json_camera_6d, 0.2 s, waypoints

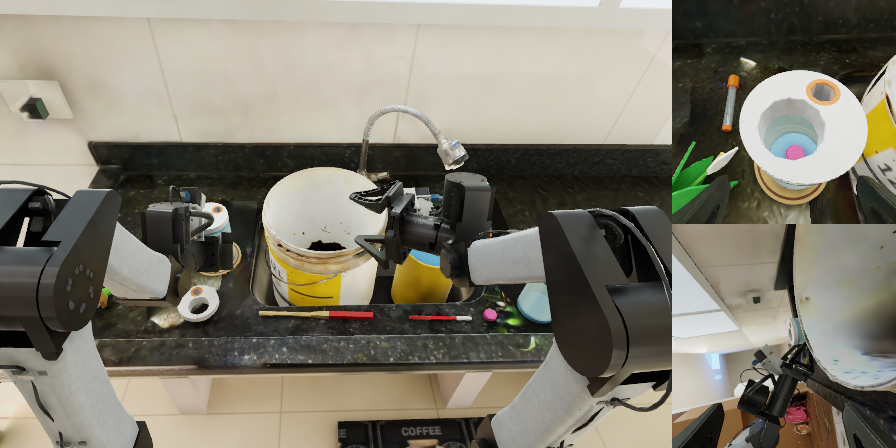R 40 -8 700, -85 -20 48, 13 81 57, 86. L -256 35 799, -3 -20 98, 100 2 4, 92. Camera 702, 4 -70 -71
{"right": {"position": [0.040, -0.008, 0.700], "rotation": [0.505, -0.546, 0.668, 0.131, 0.814, 0.566], "gripper": 0.086}, "left": {"position": [-0.256, 0.035, 0.799], "rotation": [0.030, -0.980, -0.196, 0.999, 0.023, 0.038], "gripper": 0.092}}

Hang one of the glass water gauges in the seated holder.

{"right": {"position": [0.069, -0.031, 0.702], "rotation": [0.472, -0.680, 0.561, 0.278, 0.719, 0.637], "gripper": 0.078}, "left": {"position": [-0.255, 0.034, 0.775], "rotation": [0.032, -0.977, -0.210, 0.999, 0.027, 0.030], "gripper": 0.092}}
